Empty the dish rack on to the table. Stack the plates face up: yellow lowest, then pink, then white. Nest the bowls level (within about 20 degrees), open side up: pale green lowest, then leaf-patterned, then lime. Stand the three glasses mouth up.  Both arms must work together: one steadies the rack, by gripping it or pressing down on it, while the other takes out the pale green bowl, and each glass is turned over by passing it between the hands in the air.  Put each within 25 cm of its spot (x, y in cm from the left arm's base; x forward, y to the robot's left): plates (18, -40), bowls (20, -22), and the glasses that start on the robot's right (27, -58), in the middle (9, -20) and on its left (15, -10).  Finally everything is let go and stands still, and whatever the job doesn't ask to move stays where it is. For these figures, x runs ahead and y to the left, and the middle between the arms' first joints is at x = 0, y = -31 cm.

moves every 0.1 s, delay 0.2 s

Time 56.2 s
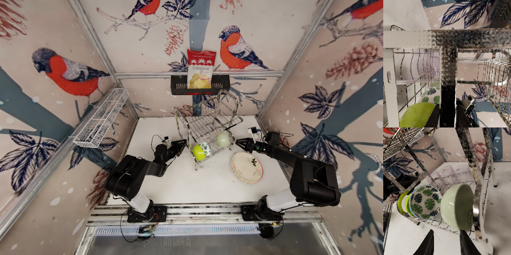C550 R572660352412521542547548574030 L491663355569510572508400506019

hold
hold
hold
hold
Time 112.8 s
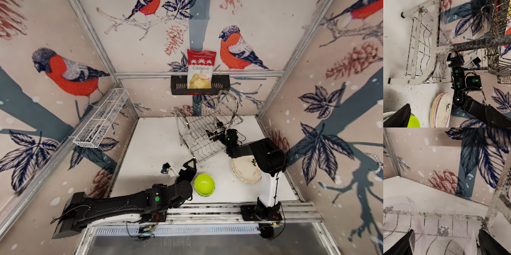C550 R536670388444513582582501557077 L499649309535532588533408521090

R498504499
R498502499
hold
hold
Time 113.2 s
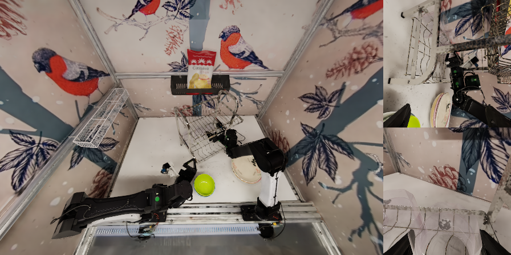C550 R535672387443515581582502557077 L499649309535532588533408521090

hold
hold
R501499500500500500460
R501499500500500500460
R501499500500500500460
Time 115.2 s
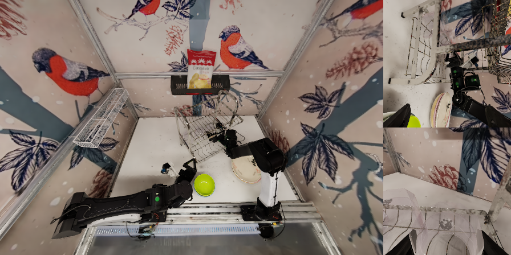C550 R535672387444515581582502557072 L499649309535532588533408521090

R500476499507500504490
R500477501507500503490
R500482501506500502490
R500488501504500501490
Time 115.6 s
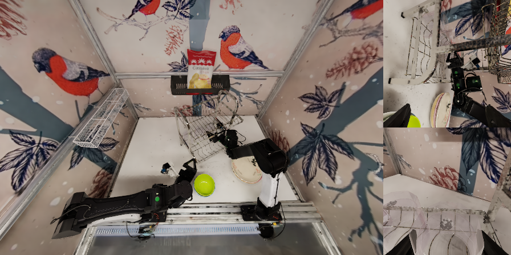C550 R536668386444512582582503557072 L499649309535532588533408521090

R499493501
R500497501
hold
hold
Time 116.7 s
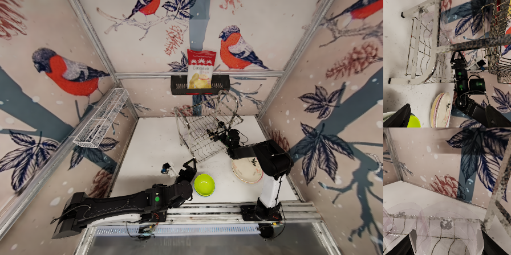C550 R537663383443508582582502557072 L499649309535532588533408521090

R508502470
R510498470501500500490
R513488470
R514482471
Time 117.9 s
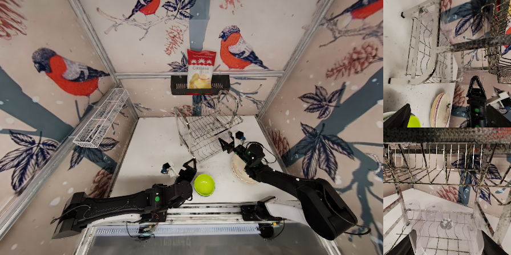C550 R552642348444499583583499556072 L499649309535532588533408521090

R496536479468497518490
R490541488463497524490
R486539492460498528490
R486534493461499530490
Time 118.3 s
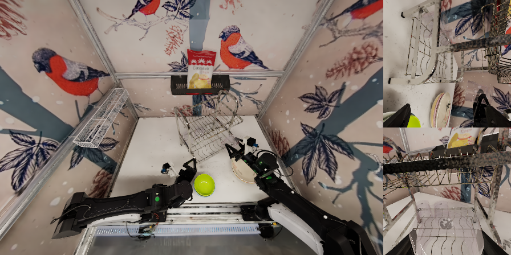C550 R554640338442500581580519557072 L499649309535532588533408521090

R487527494462501531490 L505499500
R488522495464502532490 L510497500500500499500
R488520495463503532490 L524494499500499497500
R488518494463503533490 L536488499501498493500
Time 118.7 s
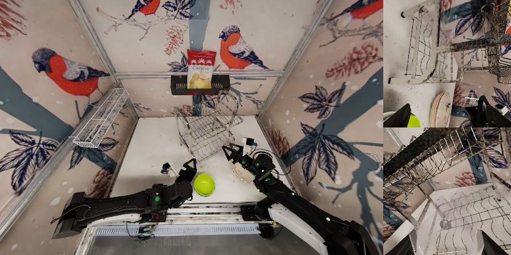C550 R548644334438506578563563545072 L501650309535533587535409521090

R488516493462503534490 L553478499502496487500
R487513493462503535490 L561472501503493483500
R487512493461503536490 L563470501504491480500
R487511492460503536490 L559470501504490479500
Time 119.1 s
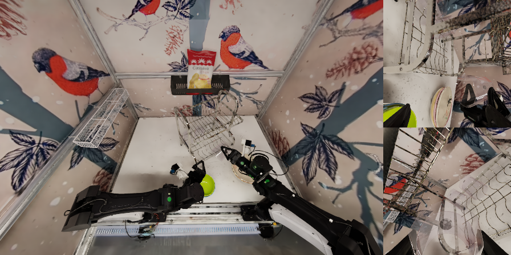C550 R543645330435508575535591520072 L518649307538532587532407520090

R489510494463504533490 L539476505504491483500
R490509495466504529490 L523481509503492486500
R493509498473504521490 L507485510502493490500
R496508501479504515490 L502488508501494493500
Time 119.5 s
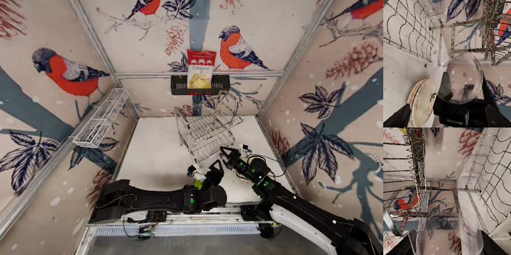C550 R540645327433509573506600493072 L532646307538526589521404519090

R498507503486504508490 L501489506501495495500
R499506504491503503490 L500491506501495496500
R499506504495502500490 L500492505501495496500
R499506505496501499490 L500492505501495496500
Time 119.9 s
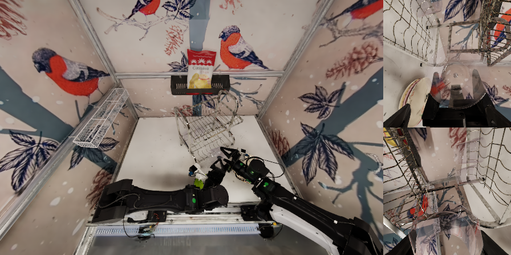C550 R539646326433511573491597478072 L532644307538524589517403518090

R499505504497501498490 L500494504501496497500
R499505504497501498490 L499496503500498498500
R499505504498501497490 L499499502
R499505504498501498490
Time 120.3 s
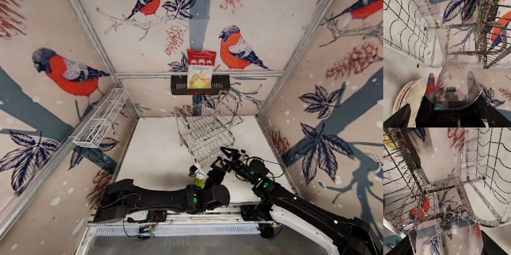C550 R539646326433511574491597476072 L533642308536522591514403518090

R499504503
R500502501
hold
hold
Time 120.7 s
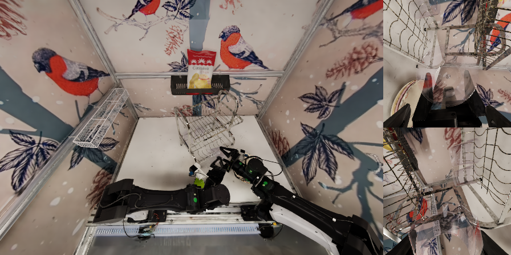C550 R539648327434514574492596475072 L533642308535522591513403518090

hold
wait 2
L500501505
L500503510
L501504518
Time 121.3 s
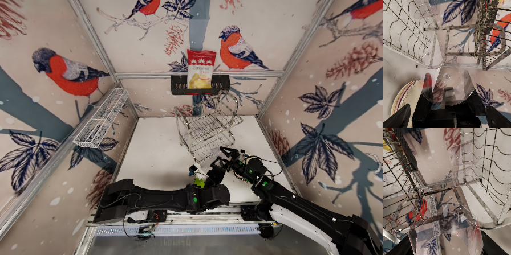C550 R539647327434514574492596475072 L532642309535522591513403518090

L504506521
L505507514500503501500
L506508512500504502500
L507507509500505501500
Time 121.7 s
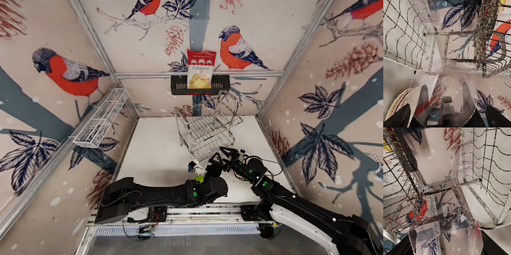C550 R539647327434514574492596475072 L531643316532522592512403519090

L505508510500504501500
L505508509500504501500
L505508507500504501500
L504508506500504502500
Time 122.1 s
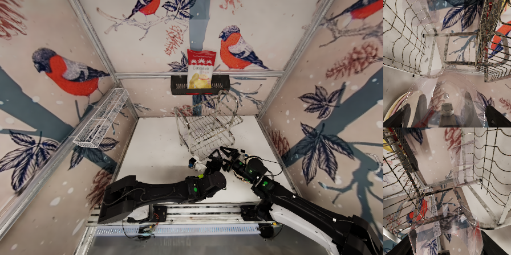C550 R539647327435514574492596475072 L531643320532522592512403519090

L504508506500504502500
L504507504500504502500
L504507504500504501500
L505507503500504501500
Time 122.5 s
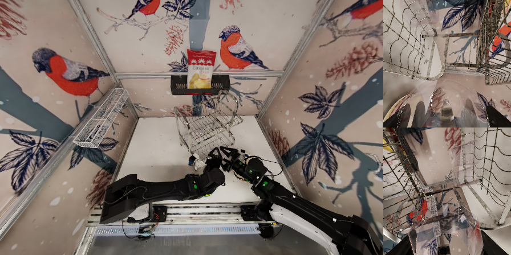C550 R539647327435514574492596475072 L531644323532522592512403519090

L504507502500504501460
L504507500500504502460
R499503499 L504504498501503501460
R499503499 L504505498501503501460
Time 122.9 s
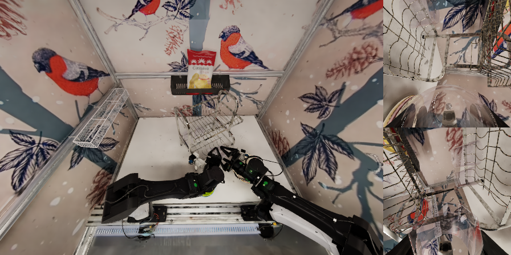C550 R539646327435513575491597476072 L531645324533523592513403520079

R499503499 L504505498501503501460
R499503499 L504504498501503501490
R498503499 L504504498500503501490
R498503499 L503504498500503501490
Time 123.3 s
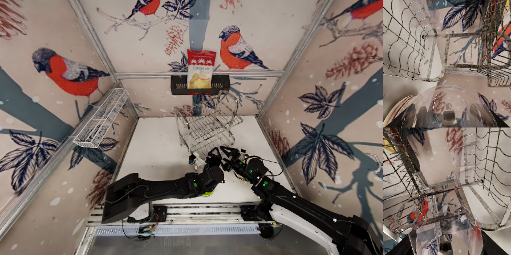C550 R539646327435513575492597476072 L532645324533522592512403519079

R498503499 L503504498500503501490
R498503499 L503504498500503502490
R498503498 L502504498500502502490
R498503498 L502503498499502502490
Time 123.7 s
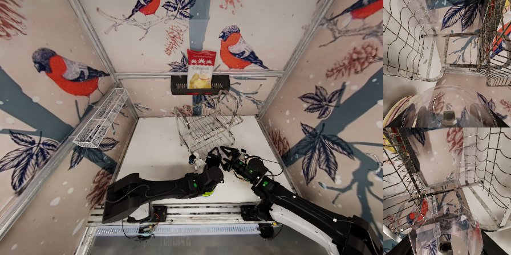C550 R539646327436513575492597477072 L532645324533521592511402518079

R498503498 L502503498
R498503498 L502503498
R498502498 L502503498
R498502498 L501503499
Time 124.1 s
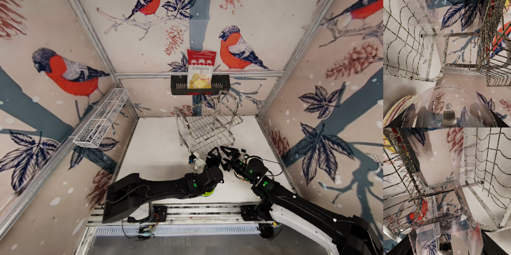C550 R539646327436513576492597477072 L532645324534521592511402518079

R498502498 L500503499
R498502498 L500503499
R498502498 L500502499
R498502498 L500502499
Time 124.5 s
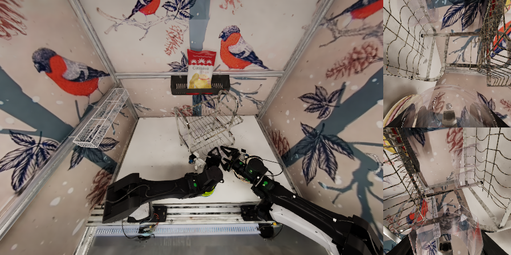C550 R539647327436513576492597476072 L532645325534522591511402519079

R498501498 L500502499
R498501498
R498501498
R498501498
R498500498
R498500498
R499500498
R499500499
hold
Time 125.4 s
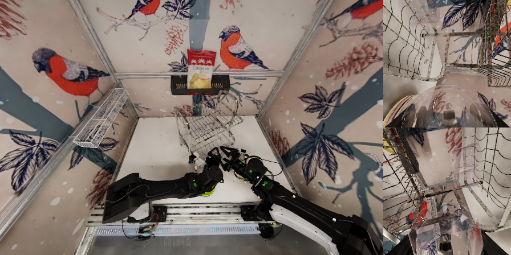C550 R539647327436514576492597476072 L532645325534522591512403519079

R499500499
R499500499500499500519
R499500499500499500519
R499499499501499500517
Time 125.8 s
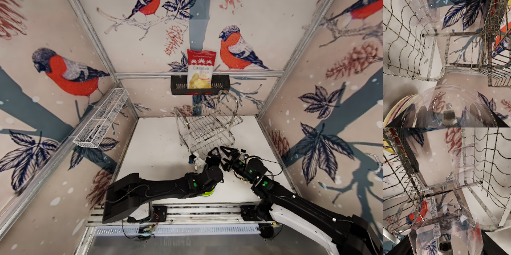C550 R539647327435514575492597475073 L532646324534522591513403519079

R506497506503505498500 L498491504501496491490
R508495508505507498500 L497488505501495488490
R509495509505507498500 L497488505501495488490
R515497511505507498500 L497489505501495489490
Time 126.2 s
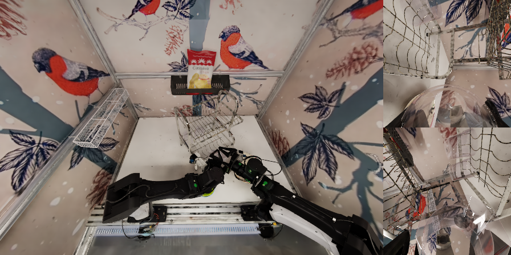C550 R537648325430515570492595471090 L533648323536526589524405518079

R520499514504507498500 L498490504501496490490
R533504518503506498500 L499492503500497492490
R546510523502506497500 L499495502500498495490
R550512525504505494500 L498498497501499502490
